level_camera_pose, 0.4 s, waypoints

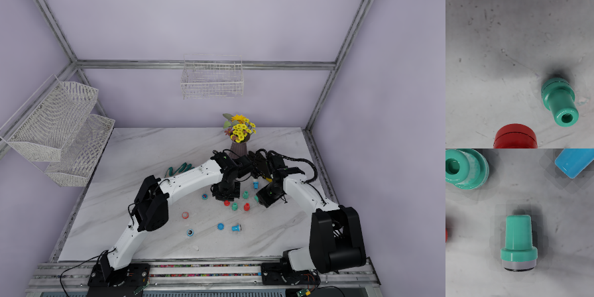R 186 794 389, -13 98 16, 80 1 60, 50. L 25 777 378, 4 100 1, 99 -4 -9, 17. Camera 866, 1 77 64, 100 -1 0
R547698347487598516580501560050 L506694344504600501599496491017

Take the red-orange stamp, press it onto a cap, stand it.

R547698347487598517580501560050 L505696344499600499600501500000
